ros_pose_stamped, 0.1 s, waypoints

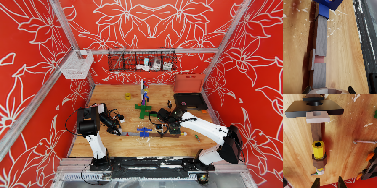R 193 -156 132, 22 -24 -94, 97 1 22, 22. L 204 229 54, -37 -69 -62, -87 3 49, 48. Camera -138 59 881, 65 1 -76, 0 -100 -1
right_pose: {position: {x: 0.1932, y: -0.1562, z: 0.1316}, orientation: {x: 0.705, y: 0.690, z: -0.007, w: 0.166}}
right_gripper: {position: 0.0224}
left_pose: {position: {x: 0.2035, y: 0.2285, z: 0.0541}, orientation: {x: 0.691, y: -0.575, z: 0.088, w: 0.430}}
left_gripper: {position: 0.0477}

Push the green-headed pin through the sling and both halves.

right_pose: {position: {x: 0.1820, y: -0.2297, z: 0.1281}, orientation: {x: 0.827, y: 0.544, z: -0.058, w: 0.131}}
right_gripper: {position: 0.0218}
left_pose: {position: {x: 0.2031, y: 0.2286, z: 0.0541}, orientation: {x: 0.691, y: -0.574, z: 0.088, w: 0.430}}
left_gripper: {position: 0.0031}
